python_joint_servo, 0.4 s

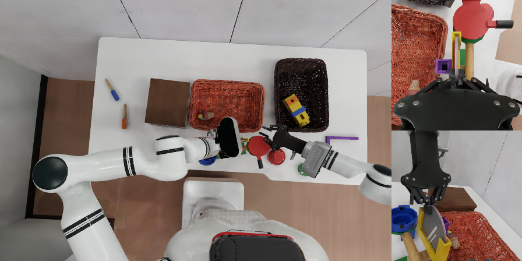R joints 31 55 20 100 22 20 -155, 343 -114 202, 40 76 -51, 92 -33 22, 16. L joints -64 -69 -39 -109 -84 50 -183, 296 9 217, 11 -49 -87, -97 -23 0, 4. Camera 275 115 955, 8 1 -100, 5 -100 -1
right.servo_j([0.534, 0.952, 0.352, 1.739, 0.387, 0.356, -2.710])
right.gripper.move(0.016)
left.servo_j([-1.120, -1.210, -0.680, -1.909, -1.464, 0.867, -3.189])
left.gripper.move(0.004)

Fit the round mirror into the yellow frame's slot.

right.gripper.move(0.059)
left.servo_j([-1.122, -1.213, -0.682, -1.893, -1.484, 0.877, -3.170])
left.gripper.move(0.038)
